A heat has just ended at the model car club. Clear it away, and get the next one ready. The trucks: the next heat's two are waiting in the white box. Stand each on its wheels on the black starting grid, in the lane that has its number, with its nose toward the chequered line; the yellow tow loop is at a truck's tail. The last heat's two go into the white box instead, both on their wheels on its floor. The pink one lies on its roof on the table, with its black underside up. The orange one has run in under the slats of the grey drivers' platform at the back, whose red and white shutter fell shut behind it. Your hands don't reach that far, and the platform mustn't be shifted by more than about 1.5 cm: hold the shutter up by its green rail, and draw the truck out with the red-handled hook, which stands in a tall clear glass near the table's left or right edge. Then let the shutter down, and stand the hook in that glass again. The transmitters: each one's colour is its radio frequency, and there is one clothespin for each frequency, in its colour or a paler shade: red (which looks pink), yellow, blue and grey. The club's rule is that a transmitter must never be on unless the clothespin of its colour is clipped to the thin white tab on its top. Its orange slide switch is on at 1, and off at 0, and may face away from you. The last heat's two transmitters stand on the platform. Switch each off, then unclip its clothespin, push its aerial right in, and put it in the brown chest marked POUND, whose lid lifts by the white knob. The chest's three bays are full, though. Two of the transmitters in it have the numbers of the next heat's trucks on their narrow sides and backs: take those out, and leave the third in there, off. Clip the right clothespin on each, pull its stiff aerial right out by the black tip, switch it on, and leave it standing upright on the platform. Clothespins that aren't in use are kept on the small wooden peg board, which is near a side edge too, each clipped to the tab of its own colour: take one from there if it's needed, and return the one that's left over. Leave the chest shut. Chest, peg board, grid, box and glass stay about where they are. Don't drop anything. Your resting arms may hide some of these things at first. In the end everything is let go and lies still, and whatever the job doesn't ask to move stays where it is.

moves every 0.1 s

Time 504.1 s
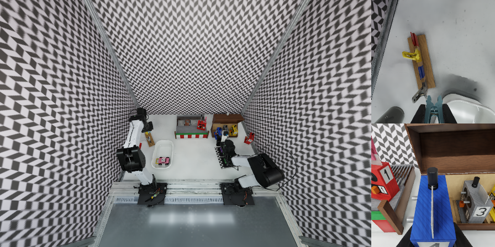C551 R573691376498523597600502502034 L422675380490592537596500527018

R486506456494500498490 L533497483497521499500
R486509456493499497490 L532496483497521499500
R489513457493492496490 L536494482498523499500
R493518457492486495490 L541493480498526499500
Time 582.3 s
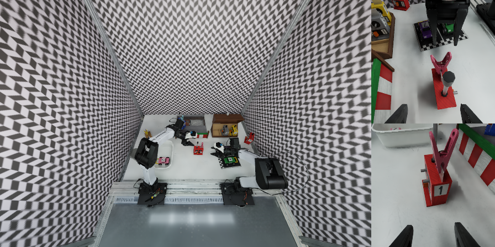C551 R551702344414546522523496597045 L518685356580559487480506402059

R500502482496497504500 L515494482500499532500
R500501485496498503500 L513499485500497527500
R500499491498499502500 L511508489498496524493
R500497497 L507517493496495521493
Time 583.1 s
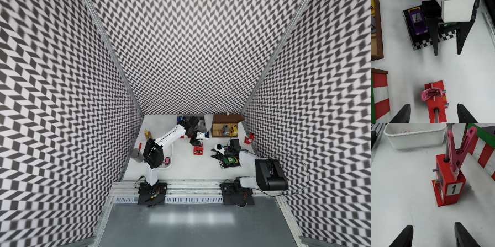C551 R551702340412544518520501598045 L530679351560579489479503402052

L503510498500498510500
L503511498500498510500
L504510498500498509500
L505509498500499509500
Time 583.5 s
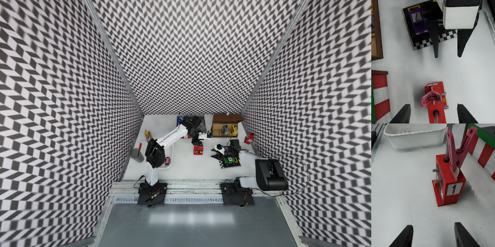C551 R551702340412544518520501598045 L533679350557581490480503402052

L502510498500499508500
L499510499499499508500
L496511499499499507500
L496511500500499506500
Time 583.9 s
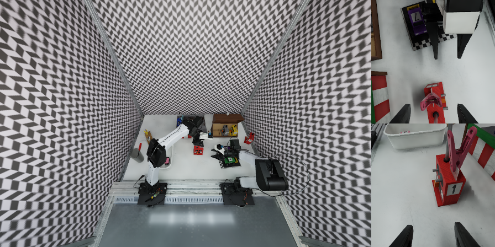C551 R551702340412544518520501598045 L534679350556582490480502402052

L497511500500499506500
L497511500500499506500
L497510499500499505500
L499506499500500503500
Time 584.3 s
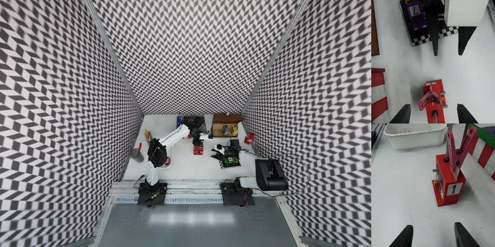C551 R551702340412544518520501598045 L533681350553585491480501402052

hold
hold
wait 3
L501501500500499500500
L501503501
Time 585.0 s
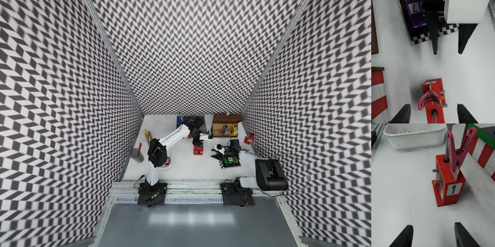C551 R551702340412543518520500598045 L533682350552585491481501402052

L502506501500497500500
L502509502500496499500
L503512502500495499500
L502513503500494499500
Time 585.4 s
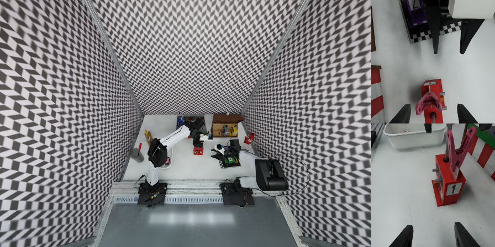C551 R551702340412544518520500598045 L533685350551586491484499401052

L503509504501494498500
L504507505502494498500
L504506504502494498500
L504505504502494498500
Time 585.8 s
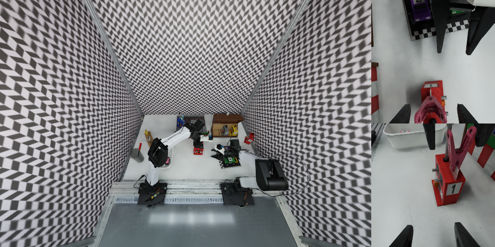C551 R551703340412544518520500598045 L534689350551586493489498401052

L503505504502494497500
L503505505503493497500
L502501504503495497500
L502495504503497497500
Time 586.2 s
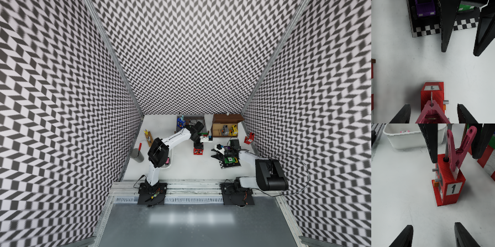C551 R551703340412544518520500598045 L534693351551586495494498400052

L502491503503498497500
L501492502503499497500
L501492501503499497500
L501492501503499497500
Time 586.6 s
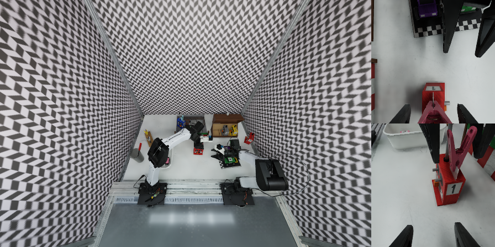C551 R551703340412544518520500598045 L534693351551586496495498400052

L501492501503500497495
L501493500502500498495
L500494500502500499490
L499498500501500500490
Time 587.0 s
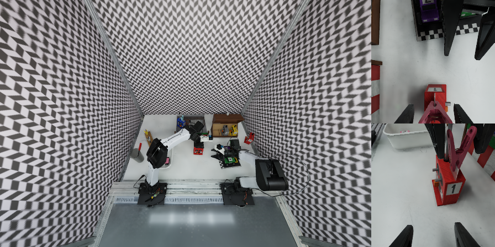C551 R551703340412544518520500598045 L535691352553585498495501400042

L499500500500500500490
L499502500499500500490
L499502500499500500490
L499501500499500500490
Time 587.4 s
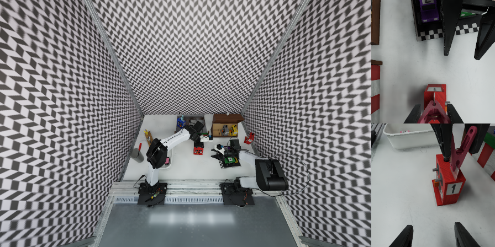C551 R551703340412544518520500598045 L535691352553585499495501400028

L499501500499500500490
L500501500499500500490
L500501500500500500490
L500501500500500500490
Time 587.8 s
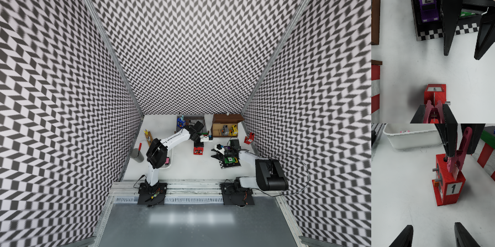C551 R551703340412544518520500598045 L535691352553585498495501400018

L500501500499500500491
L500500500500500500495
L500500500500500500495
L500500500500500500495
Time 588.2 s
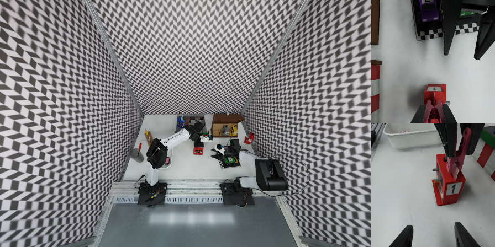C551 R551703340412544518520500598045 L535691351553585498495501400018

L500500500500500500505
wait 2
L500491500
L500482500
L499464500
L500448500
L499436499
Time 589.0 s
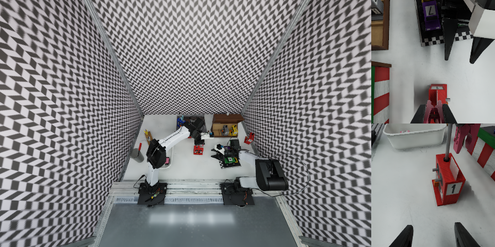C551 R551703340412544518520500598045 L536679353555583501495504400018

L495435495
L493462492495500504500
L492495490493500507500
L491521489490500510500
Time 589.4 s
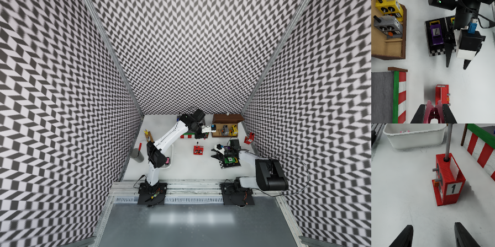C551 R551703340412544518520500598045 L535661353558581503496507400018

L495523493492500508500
L498516496494500505500
L500511498496500503500
L500509499497500503500
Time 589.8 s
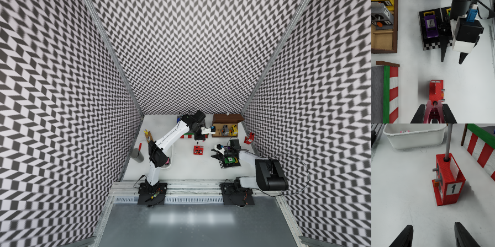C551 R551703340412544518520500598045 L534665351554584499496502400018

L501505500
hold
L501495500
L501495500
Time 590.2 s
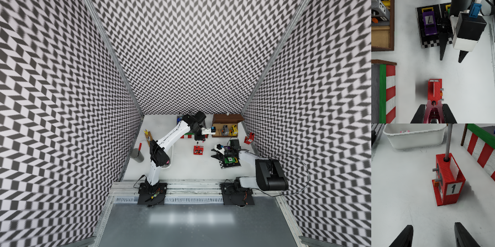C551 R551703340412544518520500598045 L534667352552585498496500400018

L501497500
L501497500
L501497500
L501498500
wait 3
R493492505500498499500 L488498498
R485484509500497498500 L475496497501499499500
